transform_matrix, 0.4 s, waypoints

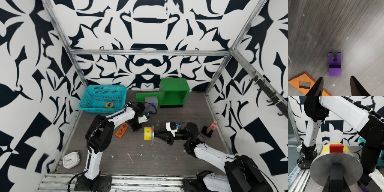R 211 -39 238, 0 100 1, 100 0 -2, 14. L 335 91 43, 1 -1 -100, -84 -54 0, 45. Camera -60 27 873, 65 0 -76, 2 -100 1
right matrix: 0.019 1.000 -0.004 0.211 -0.011 0.004 1.000 -0.039 1.000 -0.019 0.011 0.238; gripper: 0.014
left matrix: 0.536 -0.844 0.010 0.335 -0.844 -0.536 -0.007 0.091 0.012 -0.005 -1.000 0.043; gripper: 0.045

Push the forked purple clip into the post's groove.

right matrix: 0.018 1.000 -0.003 0.212 -0.010 0.003 1.000 -0.039 1.000 -0.018 0.010 0.238; gripper: 0.000
left matrix: 0.546 -0.838 -0.003 0.336 -0.838 -0.546 -0.002 0.094 0.000 0.003 -1.000 0.019; gripper: 0.044
